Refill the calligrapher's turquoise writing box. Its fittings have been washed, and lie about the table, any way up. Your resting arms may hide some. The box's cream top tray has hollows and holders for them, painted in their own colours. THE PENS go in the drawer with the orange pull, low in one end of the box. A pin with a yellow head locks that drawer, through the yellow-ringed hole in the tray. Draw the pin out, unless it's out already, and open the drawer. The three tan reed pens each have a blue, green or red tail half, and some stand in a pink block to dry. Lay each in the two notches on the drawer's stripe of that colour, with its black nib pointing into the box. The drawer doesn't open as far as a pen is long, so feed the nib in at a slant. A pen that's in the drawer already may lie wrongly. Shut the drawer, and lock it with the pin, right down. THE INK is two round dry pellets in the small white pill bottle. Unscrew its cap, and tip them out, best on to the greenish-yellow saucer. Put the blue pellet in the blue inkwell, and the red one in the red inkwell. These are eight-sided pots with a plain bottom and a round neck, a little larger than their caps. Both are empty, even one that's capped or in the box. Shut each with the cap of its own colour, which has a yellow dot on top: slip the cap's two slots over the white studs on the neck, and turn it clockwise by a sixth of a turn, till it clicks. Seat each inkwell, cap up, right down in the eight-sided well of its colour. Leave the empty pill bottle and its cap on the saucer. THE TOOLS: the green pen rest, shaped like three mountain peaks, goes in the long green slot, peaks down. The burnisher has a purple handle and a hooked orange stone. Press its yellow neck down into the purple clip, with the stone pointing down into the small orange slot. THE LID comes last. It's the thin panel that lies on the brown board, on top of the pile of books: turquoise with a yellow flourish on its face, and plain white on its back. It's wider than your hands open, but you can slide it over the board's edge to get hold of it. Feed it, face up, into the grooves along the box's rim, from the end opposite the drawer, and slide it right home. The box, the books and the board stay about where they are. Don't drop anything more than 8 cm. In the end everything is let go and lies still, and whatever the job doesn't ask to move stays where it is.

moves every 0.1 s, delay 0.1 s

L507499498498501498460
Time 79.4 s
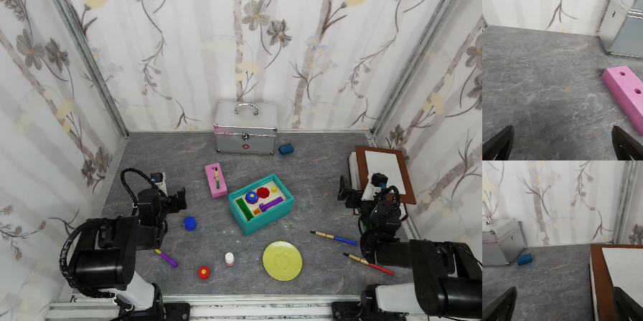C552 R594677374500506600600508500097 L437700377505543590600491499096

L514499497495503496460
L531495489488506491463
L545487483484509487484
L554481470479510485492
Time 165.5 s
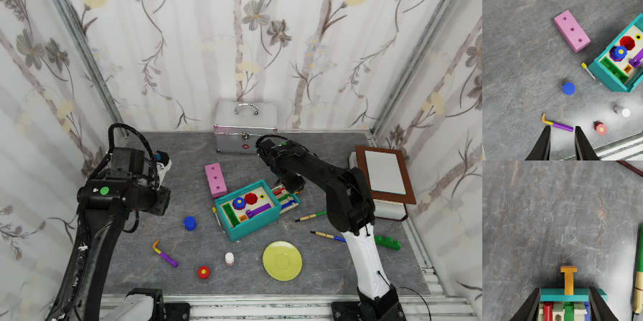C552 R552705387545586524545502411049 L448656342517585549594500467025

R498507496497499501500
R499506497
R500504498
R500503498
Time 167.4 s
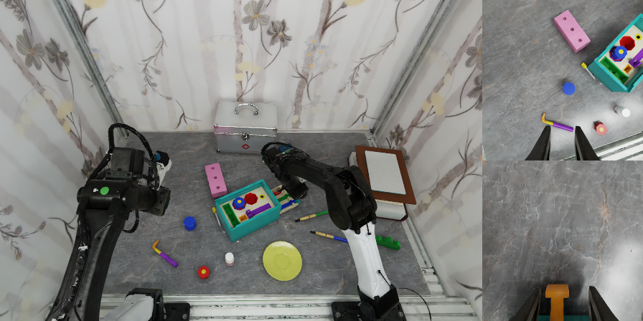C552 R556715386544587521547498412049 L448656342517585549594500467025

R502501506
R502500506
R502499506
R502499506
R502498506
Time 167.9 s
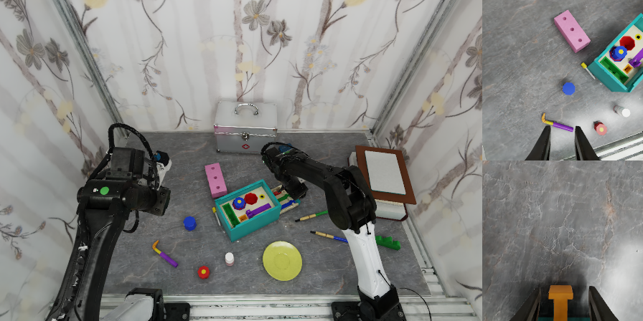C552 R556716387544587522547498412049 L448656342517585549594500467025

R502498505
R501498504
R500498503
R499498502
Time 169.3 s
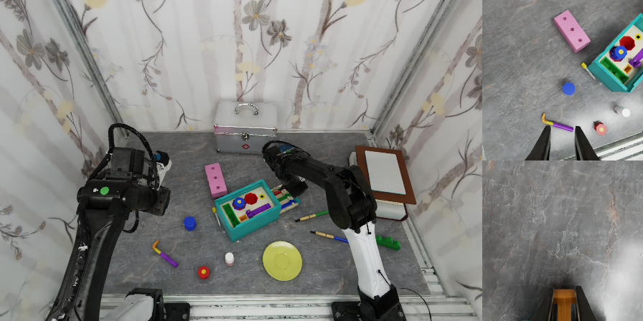C552 R557716388544587522546500411023 L448656342517585549594500467025

R500500499500500500478
R500500499500500500478
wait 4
R504500501
R508500502
R510500503
R511500504
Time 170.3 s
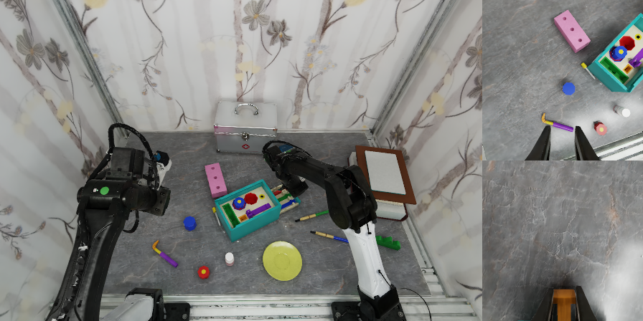C552 R558716389544587523547500411023 L448656342517585549594500467025

R511500503
R510499503
R512499505
R513499507
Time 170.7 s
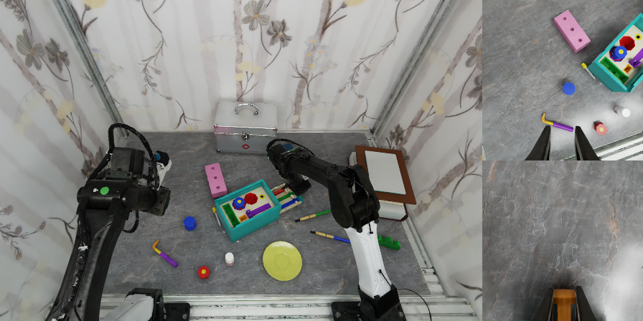C552 R561716390544587523547500412023 L448656342517585549594500467025

R514500509499499501490
R516500512
R520500514
R524500516500500500490
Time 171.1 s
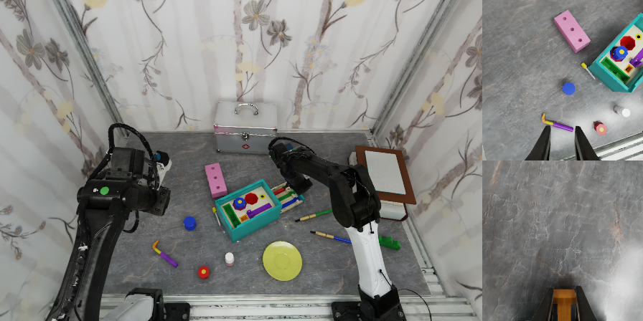C552 R561716392543587524549500413023 L448656342517585549594500467025

R522500513
R523500513
R522500512500502499490
R522500512
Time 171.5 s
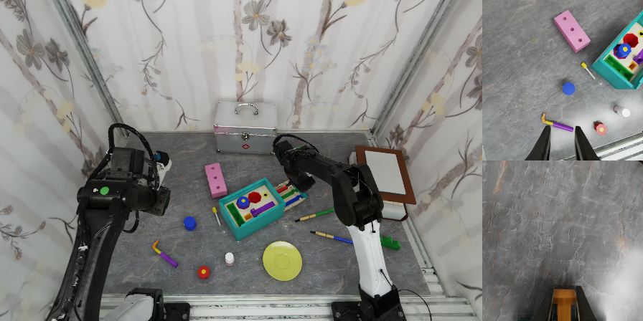C552 R564716394542588524550500414023 L448656342517585549594500467025

R520500511
R521500511500502499490
R522500512
R523500512500501499490
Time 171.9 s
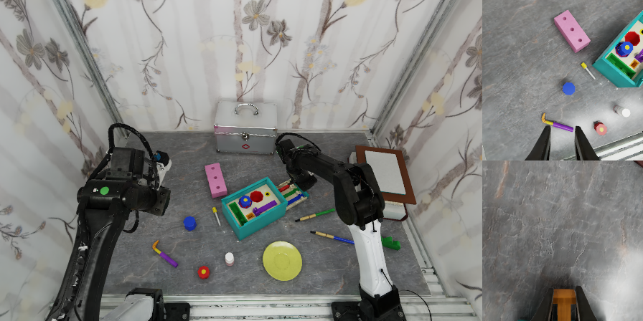C552 R566716395541588524551500414023 L448656342517585549594500467025

R521500511
R519500510
R517500508
R515500507501502498490
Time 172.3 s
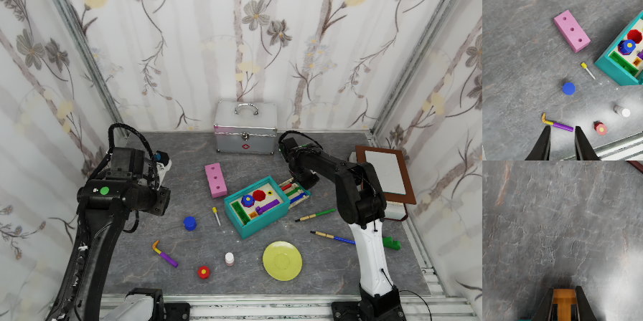C552 R567716396541588524552500414023 L448656342517585549594500467025

R515500507501502498490
R515500506500502498490
R514500505500502498490
R512500504500503498490
R508500503
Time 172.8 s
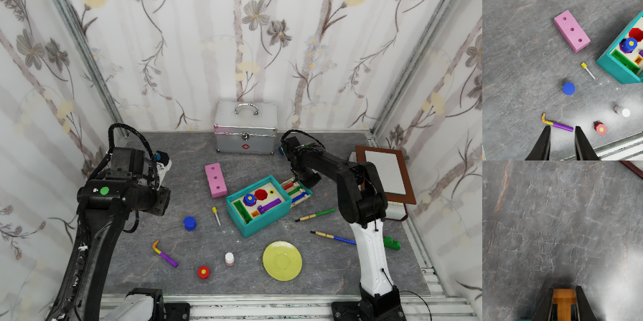C552 R570716398541588524551500414023 L448656342517585549594500467025

R503500502
hold
hold
hold
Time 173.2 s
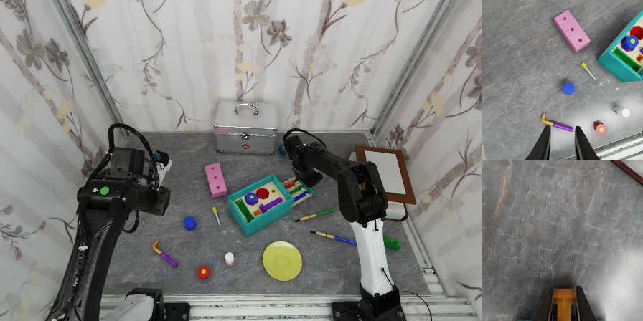C552 R570716398541588524551499414023 L448656342517585549594500467025

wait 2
R501499499
R501498499
R501498499501501499515
R501498499501501499516
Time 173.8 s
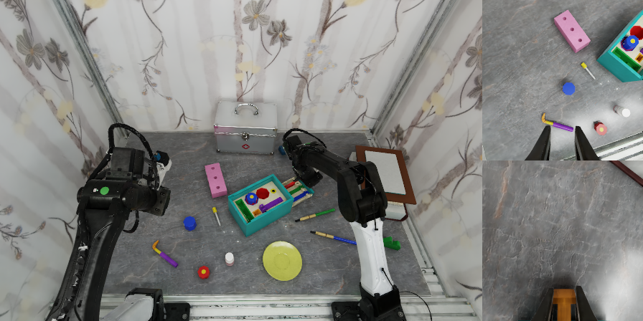C552 R571716398542588523550499413023 L448656342517585549594500467025

R501498500501500499514
R492500498499497503500
R484501497498495506500
R483501497498495506500
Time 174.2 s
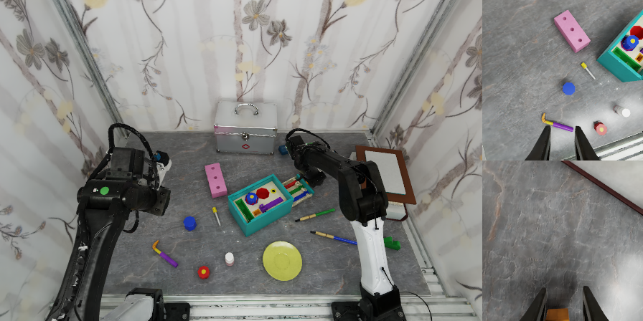C552 R576715399548584523546499411037 L448656342517585549594500467025

R482499496498496506500
R482497495498496506500
R482486494499497505500
R483476492499498504500
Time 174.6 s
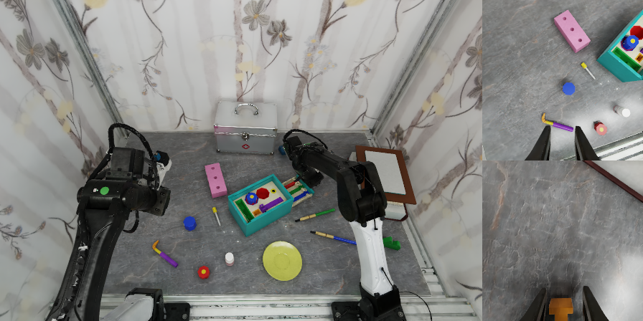C552 R572715398546586524548499412037 L448656342517585549594500467025

R484463492498497503500
R483450494499496504500
R489444496494489505500
R496444494489481505500
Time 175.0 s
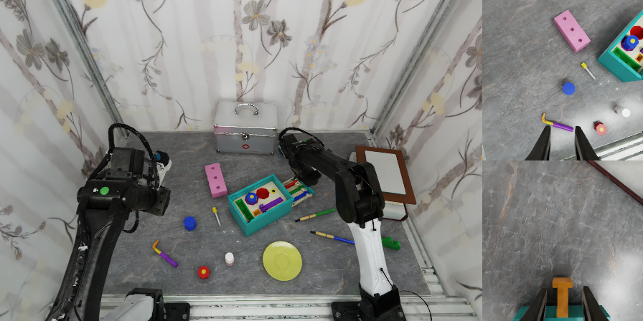C552 R568708397545586523552496415037 L448656342517585549594500467025

R503448492481468506500
R507454490476458506500
R510456489474451507500
R509456489474445509500
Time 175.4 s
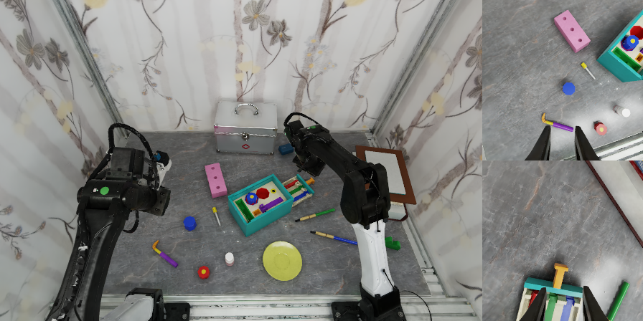C552 R570697397535592519576484437037 L448656342517585549594500467025

R505454486477441511500
R502452484480438512500
R502455481484436513500
R501455480487435514500
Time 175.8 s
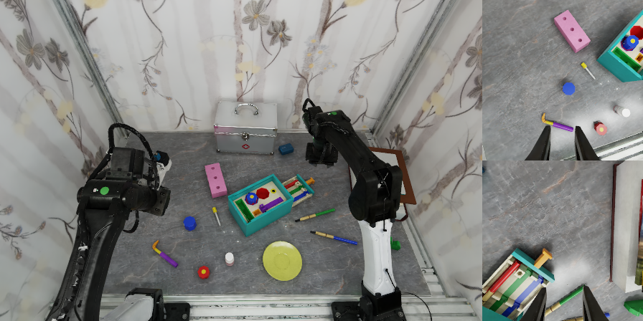C552 R574687395520597512598481489037 L448656342517585549594500467025

R500467478489435515500
R498478478491435517500
R497498474491435518500
R496514472492435520500
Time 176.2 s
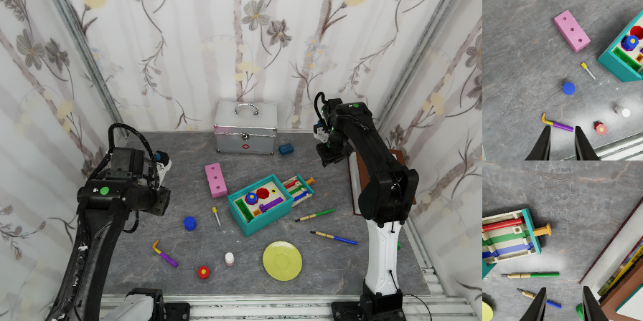C552 R578684388502600503585497553037 L448656342517585549594500467025

R494525470495435523500
R492526473500437527500
R490522474506438530500
R488517475511440533500
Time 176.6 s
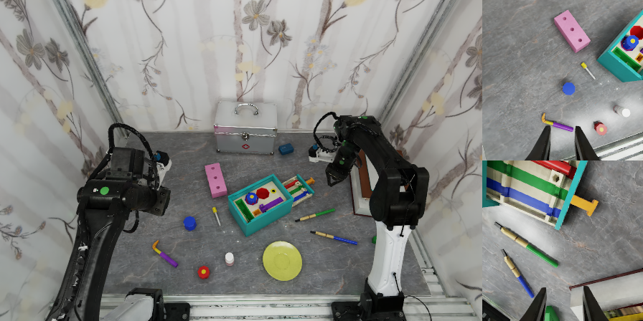C552 R581696377487598487548518586037 L448656342517585549594500467025

R486515475516443535500
R485514474519446536500
R484512479520456532500
R484509486520464529500
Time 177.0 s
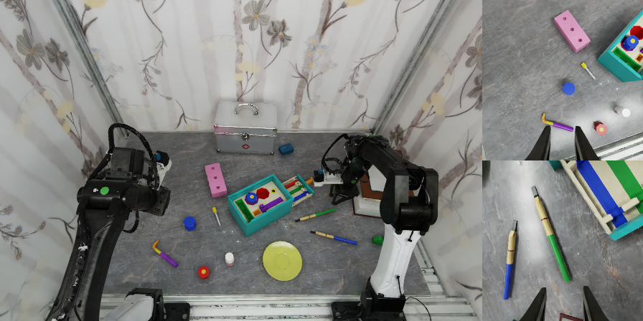C552 R581706365468593480495520598037 L448656342517585549594500467025

R484502495518475522500
R486496500515484518500
R488490503511491513500
R489487504508496511500
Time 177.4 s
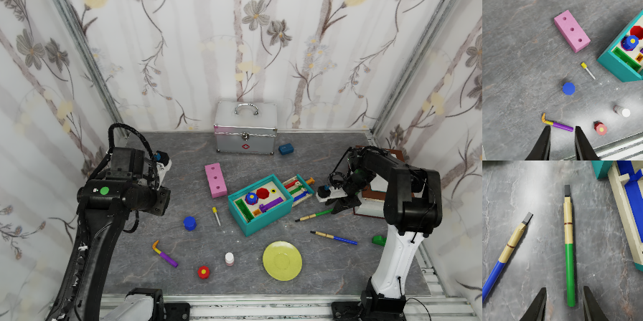C552 R580711363460590481472507596037 L448656342517585549594500467025

R490485503506499509500
R491485501504500509500
R491485500503500508500
R491485499503501508500
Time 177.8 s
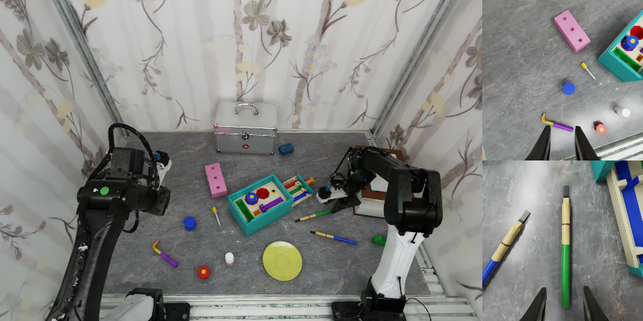C552 R580711364459590483470504595037 L448656342517585549594500467025

R492487498502501507500
R494491498500501506500
R496496498499501504500
R497499497
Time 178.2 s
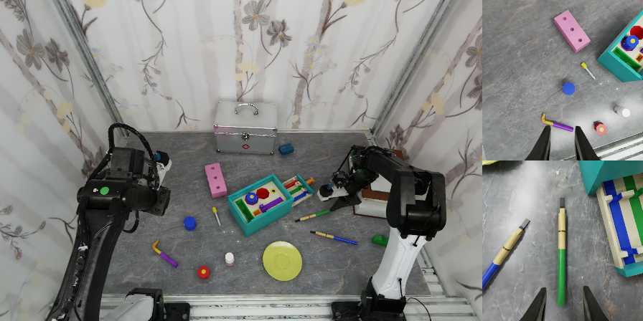C552 R578708364454588486471499596037 L448656342517585549594500467025

R499501498
R500501498
R500502499
R501502499
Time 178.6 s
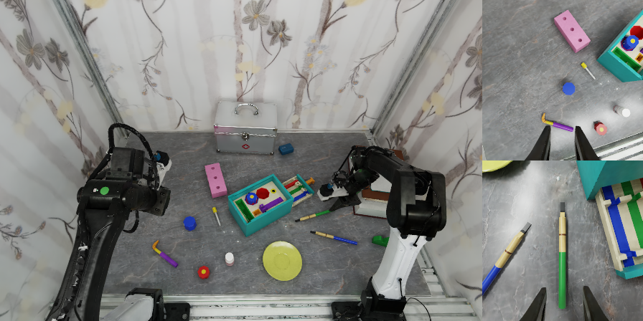C552 R577707364453587486471500596037 L448656342517585549594500467025

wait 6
R494513498
R487524496
R484529495
R484527498
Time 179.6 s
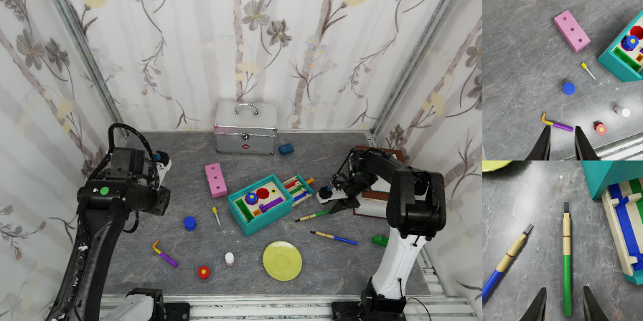C552 R576712361453587483471503596037 L448656342517585549594500467025

R488521504
R493516507503500500500
R495511508
R496508507
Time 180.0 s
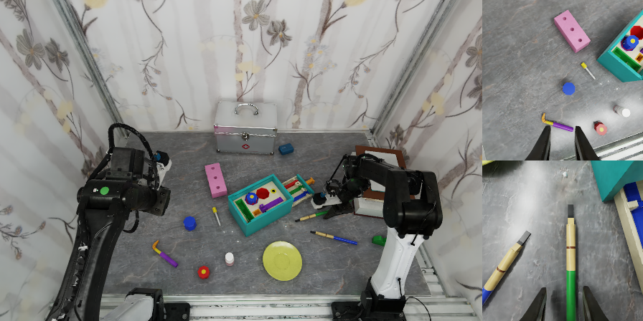C552 R574716361453587484471502596037 L448656342517585549594500467025

R496506505
R496505504
R496504504
R496505503
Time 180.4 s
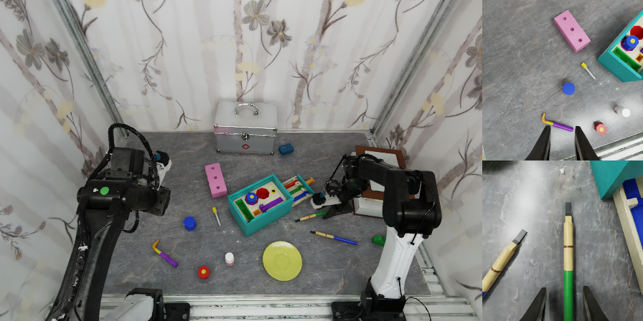C552 R574716361453587485471502596037 L448656342517585549594500467025

R496504503
R497502502
hold
hold
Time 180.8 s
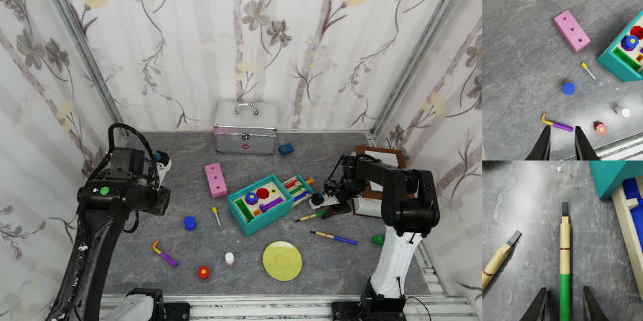C552 R573717362453587485471501596037 L448656342517585549594500467025

hold
hold
R500500499500500500462
R500500499500500500462
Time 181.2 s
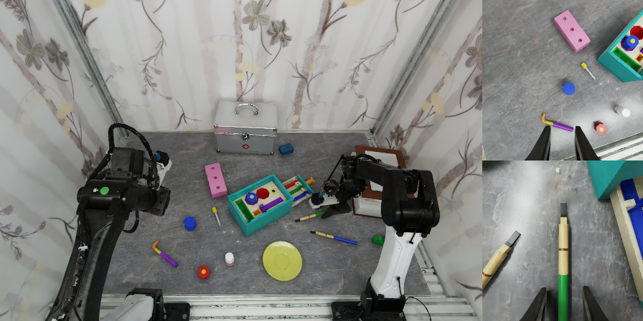C552 R573717362453587485471501596017 L448656342517585549594500467025

R500500499500500500483
R500500500500500500491
R500500500500500500491
R501500500500500500491
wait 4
R501496500
R501492500
R502482502501502498491
R504472504503503496491
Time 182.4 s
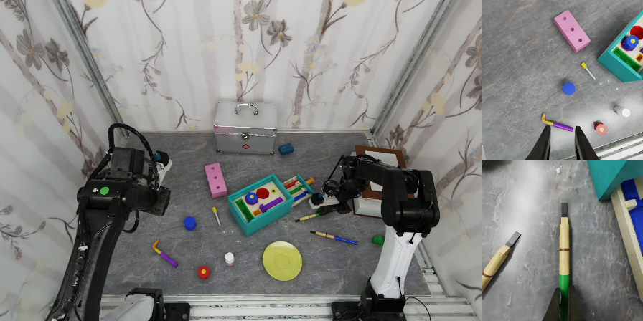C552 R572717362453587485471501596009 L448656342517585549594500467025

R512459512509510490491
R521448521517516483491
R526441532523522479491
R529442538527525477491
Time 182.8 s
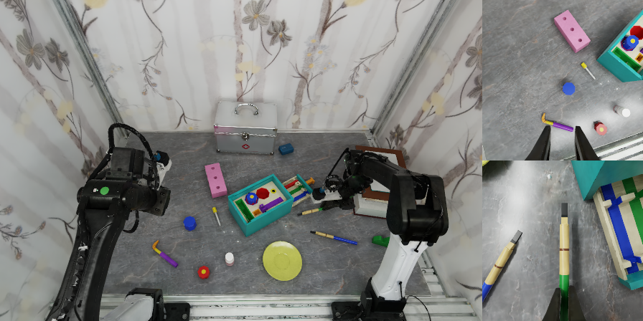C552 R576705365461592500482492598009 L448656342517585549594500467025

R513447545524515481491
R497449551520503485491
R474449556516486489491
R459450555512475491491
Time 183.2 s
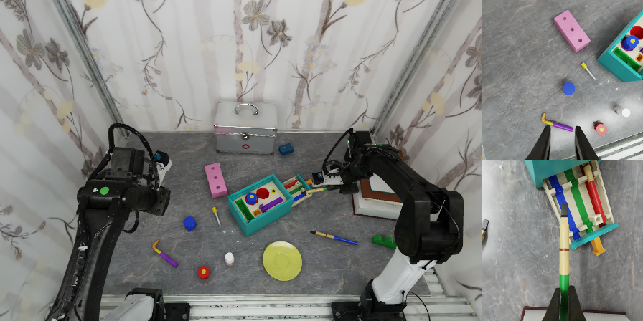C552 R574688380473594523485472595009 L448656342517585549594500467025

R455470538505471492491
R458487521498470492491
R476511504491478492491
R489525498487485492491
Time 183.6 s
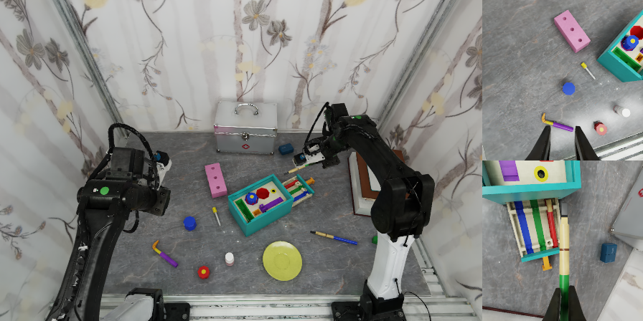C552 R557682392471594519457470585009 L448656342517585549594500467025

R501537493483492491491
R505541494482496491491
R505538496484497492491
R505533495486498492491
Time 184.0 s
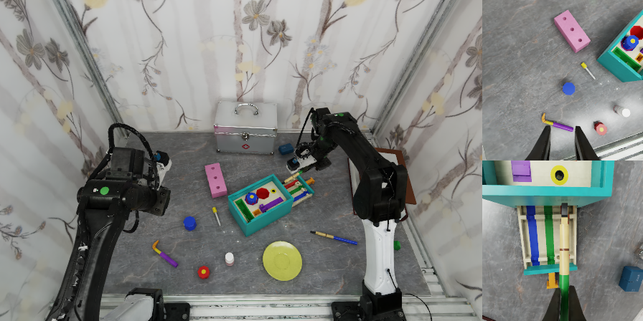C552 R557696391476597498451489587009 L448656342517585549594500467025

R505522496490498493491
R504512497493498494491
R504503498497498496491
R504499498499498496491
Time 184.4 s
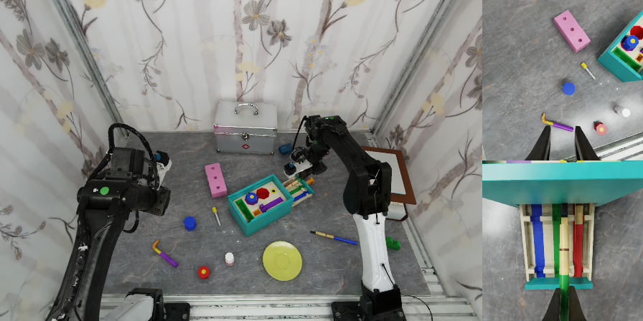C552 R557702391479597489451499587009 L448656342517585549594500467025

R504498498500498497491
R504498499500498497491
R504498499501498497491
R504498499501499497491
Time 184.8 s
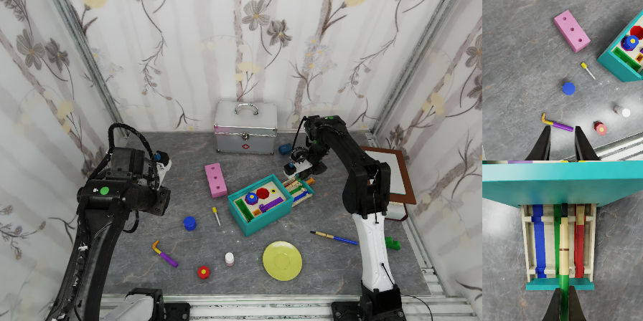C552 R557702390479597488450500587009 L448656342517585549594500467025

R503498500501499497491
R502498500
R501497500
R500497501
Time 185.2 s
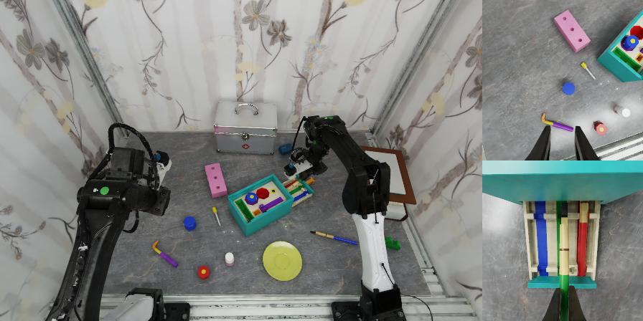C552 R558703390482598488450502586009 L448656342517585549594500467025

R500497501
R500497502
R500497502
R500497502
R500497501
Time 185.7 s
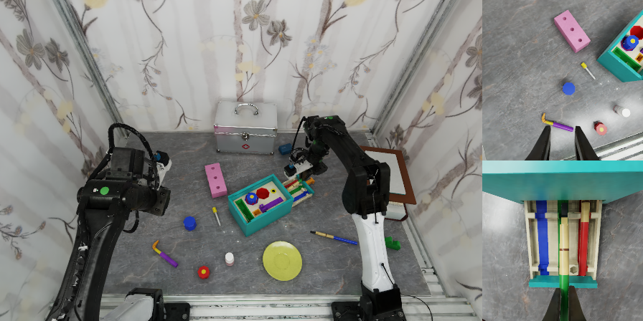C552 R558702390482598488450501586009 L448656342517585549594500467025

R500498501
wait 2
R502500500
R504501501501500501491
R506502501
R507504500502500502491
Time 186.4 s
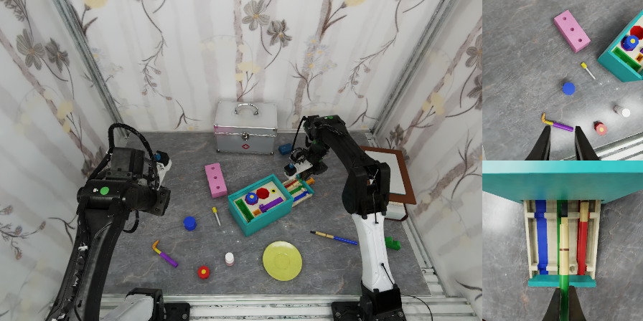C552 R558703390482598488449501586009 L448656342517585549594500467025

R505505501
R504505502503501502491
R502503505503501502491
R500500505503501502491
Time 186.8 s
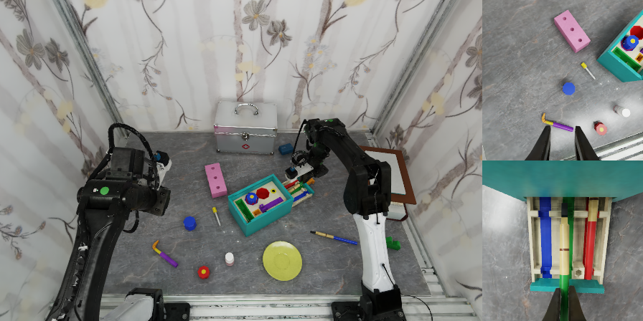C552 R559706389482598487448502586009 L448656342517585549594500467025

R500498504503501502491
R500498503502501502491
R501498502
R501498502
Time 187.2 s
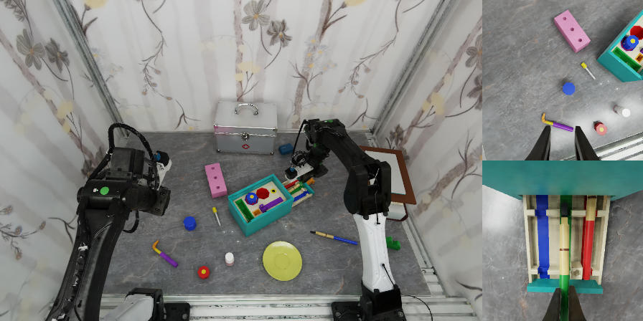C552 R559706389482598488448501586009 L448656342517585549594500467025

R501498502
R501497502
R500497501
R499497501
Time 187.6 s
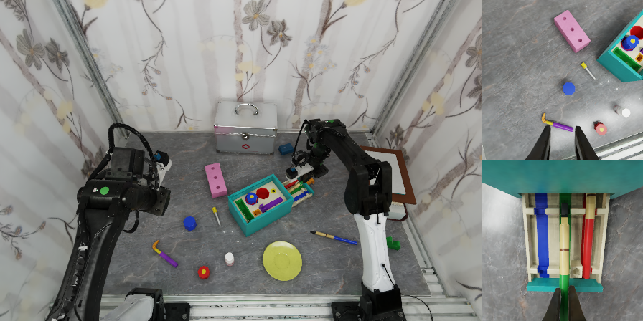C552 R560706390481598489449500586009 L448656342517585549594500467025

R499499500
hold
hold
hold
